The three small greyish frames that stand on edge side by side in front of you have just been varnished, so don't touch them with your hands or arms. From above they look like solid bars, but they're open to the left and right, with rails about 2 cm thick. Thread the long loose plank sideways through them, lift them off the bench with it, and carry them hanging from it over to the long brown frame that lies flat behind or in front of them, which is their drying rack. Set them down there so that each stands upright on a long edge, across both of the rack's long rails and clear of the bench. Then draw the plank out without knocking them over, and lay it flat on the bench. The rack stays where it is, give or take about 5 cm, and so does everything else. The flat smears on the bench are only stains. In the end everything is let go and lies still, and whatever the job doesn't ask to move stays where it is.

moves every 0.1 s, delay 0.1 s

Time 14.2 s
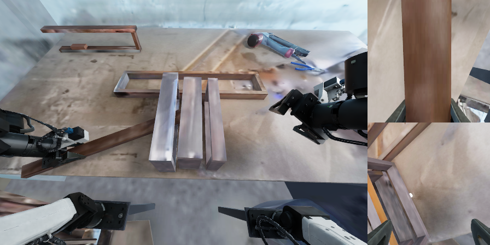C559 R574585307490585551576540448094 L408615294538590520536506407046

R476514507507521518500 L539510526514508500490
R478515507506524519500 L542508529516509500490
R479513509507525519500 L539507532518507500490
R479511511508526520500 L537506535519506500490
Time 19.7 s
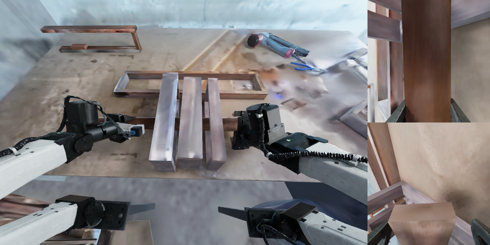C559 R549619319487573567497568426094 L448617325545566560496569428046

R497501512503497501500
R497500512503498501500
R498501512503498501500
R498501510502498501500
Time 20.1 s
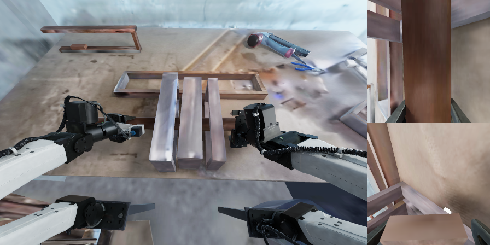C559 R548621322487572568497568427094 L448617325545566560496569428046

R499498508502498501500
R499496506502498501500
R500494503
R501492501
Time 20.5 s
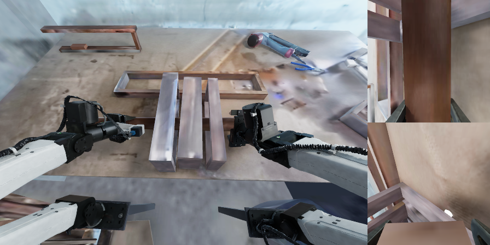C559 R548622323487572568497569427094 L448617325545566560496569428046

R501492501502498501460
R501492501502498501460
R501493501501498501460
R500493500501498500460
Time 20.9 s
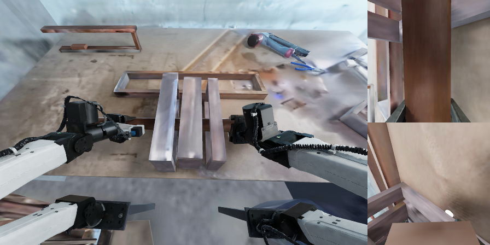C559 R548622323487571569496569428054 L448618324545566560496569427046

R500493500501498500460
R500493500501498500460
R501493500501498500460
R501493500
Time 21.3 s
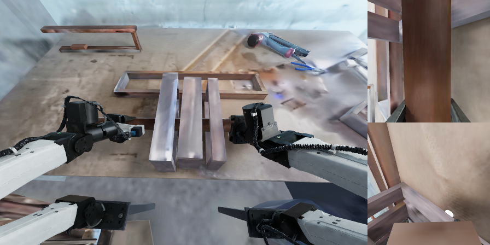C559 R548622323487571569496569428053 L448618324545566560495569427046

R500493500
R500493500
R500493500
R500494500
R500494501
R499496501
R498496501
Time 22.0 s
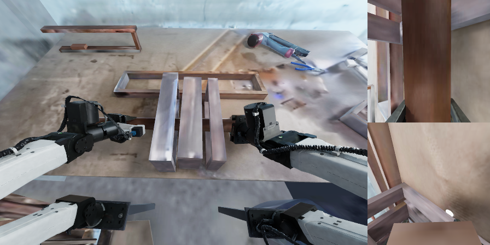C559 R549621323487571569497569428053 L448617324546566560496569428046

R498497501
R498497501
R498497501
R498497501
R498497501
R498497501
R498497501
R498497501
R498497501
R498498501
R498498501 L499501499
R498498501 L498501500
R498498501 L499501499
R498498501
R498498501
R498498501 L499501499
R498498501 L499501500
R495495504502499501490 L502496503
R492492507 L505491506501500501490
R493488507 L505487506
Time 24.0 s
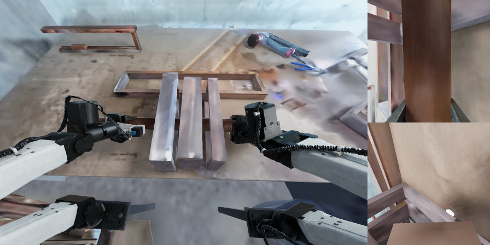C559 R549620323487571569497569428053 L449617325546565560496569428046

R494484507 L504483506
R494481504503500502490 L503478505502500502490
R494480500503501502490 L503476502502500502490
R494475501506501502490 L503470502505500502490
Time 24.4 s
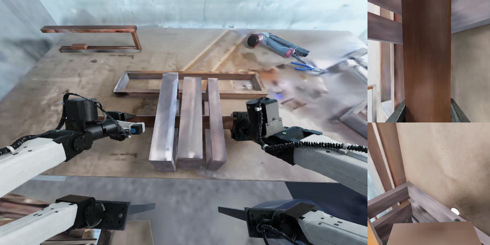C559 R549617324487571569497570428053 L449615326546565561497570428046

R494472503507501502490 L502467503507500502490
R494469508509501502490 L502464507508500502490
R494465513510501502490 L503460513510500502490
R494458517513501502490 L504453517513500501490
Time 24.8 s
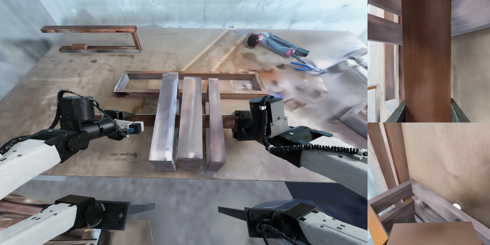C559 R550613323487570570497570429053 L449611325546564561496570429046

R495454520515501501490 L504449519515500501490
R494457518514501501490 L503452517514500501490
R494457517514501501490 L503453517514500501490
R493456518514501502490 L503451517515500501490
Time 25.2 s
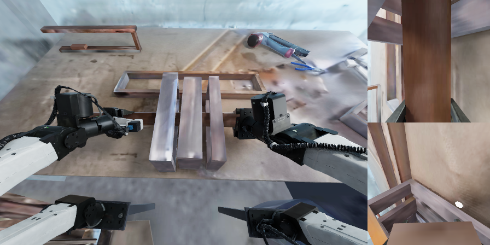C559 R550611323487571569497570428053 L449609325546565560496570428046

R493455519515501502490 L504450518516500501490
R493455520516501502490 L504450519517500501490
R493455521517501502490 L504450520517500501490
R493455521518501502490 L503450520518500501490
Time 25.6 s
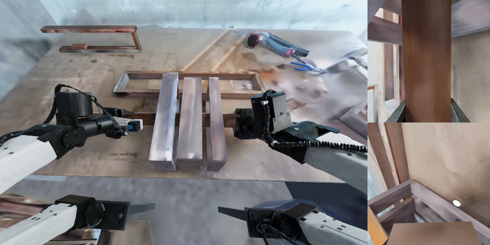C559 R550611322487573568497568427053 L449609324546566559496568426046

R493455521518501502490 L503450520518500501490
R494456521518501502490 L503450521518500501490
R494456521518501502490 L504450521518500501490
R493456521518501502490 L504450521519500501490
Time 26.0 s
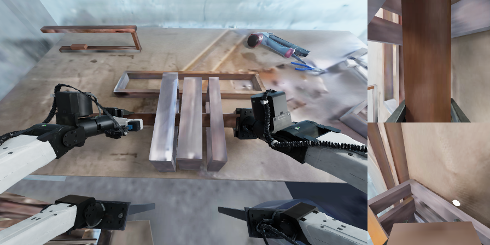C559 R550611322487573567497567426053 L449609324546567559496567426046

R493456522518501502490 L504450521519500501490
R493456522518501502490 L503450521519500501490
R493456522518501502490 L503451521519500501490
R493456522518501502490 L503451521519500501490
R493456522518501502490 L503451521519500501490
R493458521518501502490 L503451521519500501490
R493460521518501502490 L504451521518500501490
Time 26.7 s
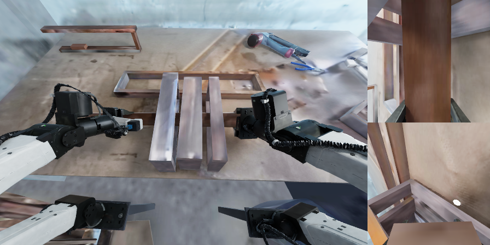C559 R550610322488573567497568426053 L449608324546567559497567426046

R493460521517501502490 L504452521518501502490
R493461521517501503490 L504452521518500502490
R493461521517501503490 L503452521518500501490
R493462521517501503490 L503453520518500501490
R493462521517501503490 L503454520518500502490
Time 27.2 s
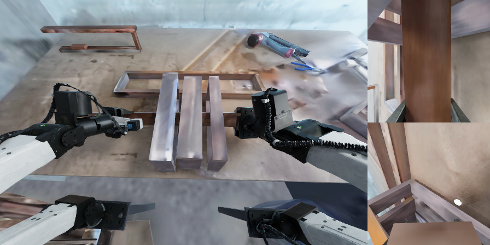C559 R550610322488573568497568427053 L449608324546566559497568427046

R493462521517501503490 L504454520518500502490
R493462521517501503490 L503454520518500501490
R493462520517501503490 L503453520518500501490
R493463520517501503490 L503454520518500501490
R493465520516500503490 L503455519517500502490
R493468519515500503490 L503457518516500502490
R493470519514500503490 L503458518516500502490
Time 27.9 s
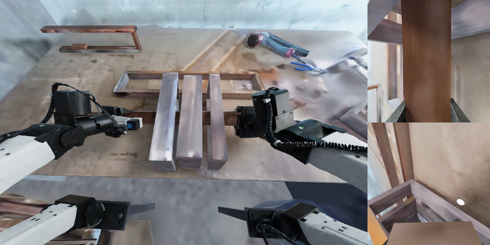C559 R550608323489571569498570428053 L449607325546565560497569428046

R493470519514500503490 L502458518516500502490
R493470519514500504490 L502458518516500502490
R493470519514500504490 L502458518516500502490
R493470519514500504490 L503458518516500502490
R493470519514500504490 L503458518516500502490
R493470519514500504490 L502458518515500502490
R493470519514500504490 L502458518515500502490
R493470519514500503490 L502458518515500502490
R493471518514500503490 L502459518515500501490
R494473517513500504490 L503460517515500501490
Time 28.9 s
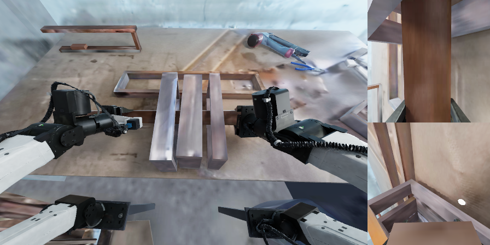C559 R550607323489571570498570429053 L449606325546565561497570428046

R494475516512499504490 L503463515514500501490
R494476516512499504490 L503464515514501501490
R494476516512499504490 L503464515514501501490
R494476516512499504490 L503463515514501501490
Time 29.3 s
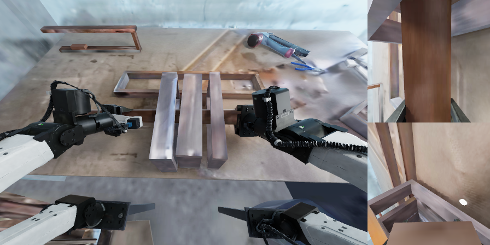C559 R550607323489570571498571429053 L449605326545565561496570429046

R494476516512499504490 L503463515514501501490
R493476516512499504490 L503463515514501501490
R494476516512499504490 L503464515514501500490
R494477515512499504490 L503464515514501500490
R494478514511499504490 L503466513513501500490
R494480513510499503490 L503469512512501500490
R494480512510499503490 L503470512512501500490
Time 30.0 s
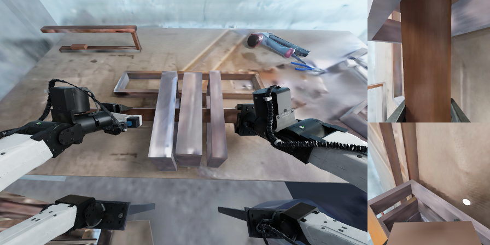C559 R550606324489569572497572431053 L449604326544564563496571430046

R496472511509499503490 L502461511512501499490
R497462510509499503490 L500452509512501499490
R497449508509499503490 L500439507512501499490
R497440505509499503490 L502431505511502499490
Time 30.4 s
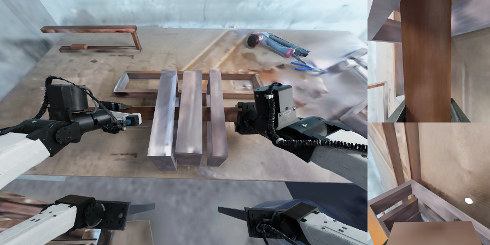C559 R549602325489568573497573431053 L449600327544564563496572431046

R498436510508499503490 L503426510510502499490
R498437514506499503490 L503427515508502499490
R498456528504499503490 L503448527506502499490
R498479539501499503490 L504471539504502499490
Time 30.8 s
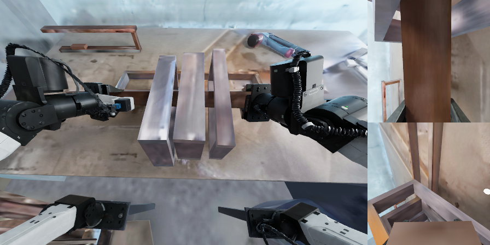C559 R550582328489562577497578437053 L449580330544559568496577436046

R497502549498498502490 L503494547
R495516553496497503490 L501508548
R494515554497497503490 L501505549
R495504556501497504490 L501494551504501499490
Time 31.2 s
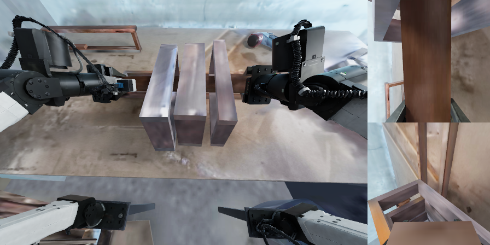C559 R551581339490565575497575434053 L450580342544562565496574433046

R496493558505497504490 L502483554508501499490
R496489560507498504490 L502478556510501499490
R495490560507497504490 L502479555510501499490
R495494559506497504490 L501482555509501499490
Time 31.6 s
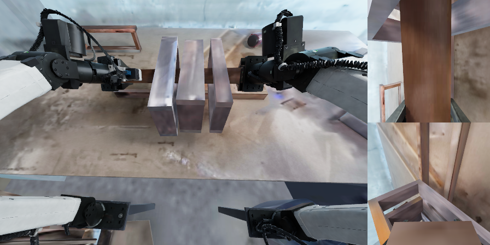C559 R551583354490567573498573432053 L450582356543564564496572431046

R495498558505497505490 L501486554508501499490
R495500557504497505490 L501487553507502499490
R495501556503497505490 L501488552507502499490
R494501555503497505490 L501488551506502499490
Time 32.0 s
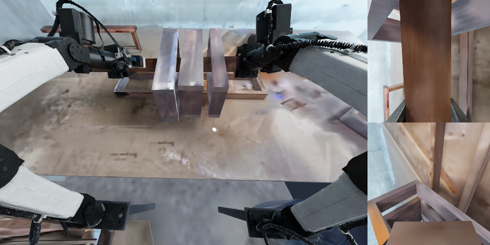C559 R552583370490566574498574433053 L451582371543563565497573432046

R495502548502497505490 L501488544506502499490
R495507545502497505490 L502492542506502499490
R496512544502497505490 L502497540505502499490
R496517539502497506490 L502502536505502499490
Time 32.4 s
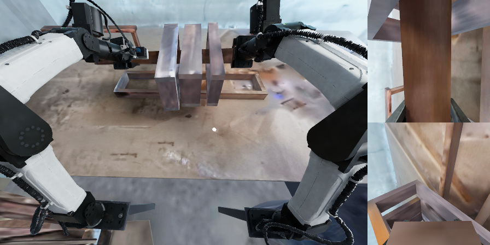C559 R552585384490566574499575433053 L451584385543562565497573432046

R496521534502497506490 L502505531505502499490
R495525519500497506490 L501509516503502499490
R495524510499497506490 L500508507503502499490
R495526503498498506490 L500510500502502499490
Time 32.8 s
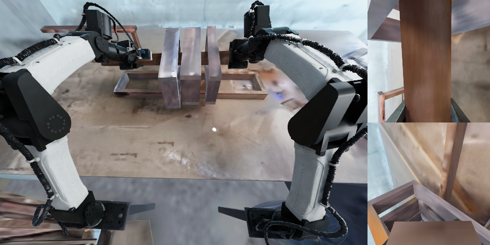C559 R553593391490568572499573431053 L452592392542565563497571430046

R495533498497498506490 L500518495500502499490
R494543493494498506490 L500526491497502499490
R494543489492498506490 L500526488496502499490
R495537488492498506490 L501521488496502499490
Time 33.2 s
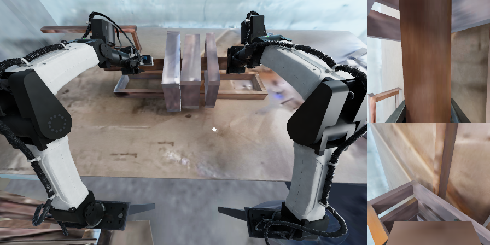C559 R553599391490570571499571430053 L451598392542566562497569428046

R496539483489498506490 L501523484493502499490
R496543478486499506490 L501527479490503499490
R496543477485499506490 L501527478489503499490
R496545475484499506490 L501530476488503499490
